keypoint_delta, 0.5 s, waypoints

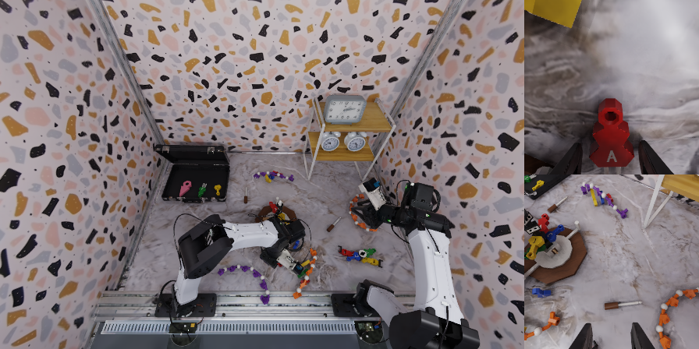R 344 641 388, -45 65 61, 80 0 59, 29. L 62 862 287, 1 100 1, -60 1 -80, 47. Camera 879, 2 77 64, 100 -2 0

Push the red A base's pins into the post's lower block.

R500500500496500497503500503 L500500500528500538472501462
